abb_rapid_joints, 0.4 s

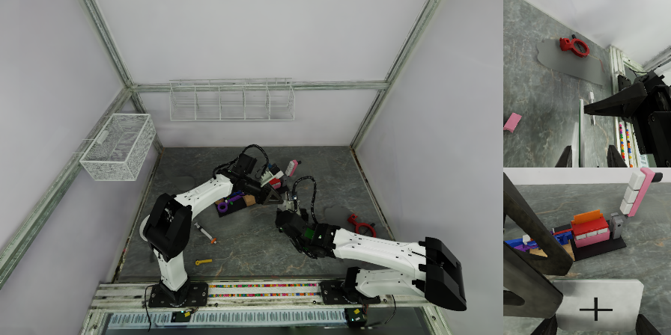R joints 62 71 42 -18 43 38, 252 -89 167, 84 10 -54, 10 -99 -3, 61. L joints -35 104 80 -27 56 11, 279 -57 204, -19 -88 -43, -84 -8 53, 29. Camera -114 58 871, 64 -2 -77, -2 -100 1
T_ROB_R: MoveAbsJ [62.0,71.0,42.5,-18.5,43.5,38.5], vmax, fine, tool0;
T_ROB_R: g_MoveTo 61.4;
T_ROB_L: MoveAbsJ [-34.6,104.4,79.8,-26.7,56.2,11.0], vmax, fine, tool0;
T_ROB_L: g_MoveTo 28.6;

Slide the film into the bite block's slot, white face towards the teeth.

T_ROB_R: g_MoveTo 49.8;
T_ROB_L: MoveAbsJ [-35.2,105.5,80.1,-26.4,54.7,10.1], vmax, fine, tool0;
T_ROB_L: g_MoveTo 28.1;
